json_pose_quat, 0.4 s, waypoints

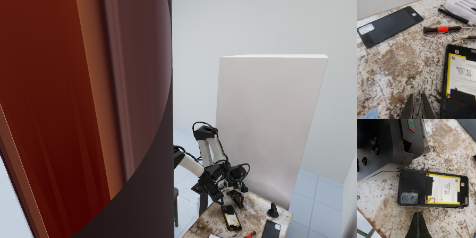R 188 110 58, 48 27 -84, 75 -62 22, 0. L 272 186 34, 66 -41 -63, -51 -86 3, 10. Camera 530 -649 874, -62 70 -36, 75 66 0
{"right": {"position": [0.188, 0.110, 0.058], "rotation": [0.014, -0.854, -0.434, -0.286], "gripper": 0.000}, "left": {"position": [0.272, 0.186, 0.034], "rotation": [0.126, 0.872, -0.231, 0.412], "gripper": 0.010}}

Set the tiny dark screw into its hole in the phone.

{"left": {"position": [0.273, 0.180, 0.039], "rotation": [0.136, 0.855, -0.250, 0.434], "gripper": 0.011}}
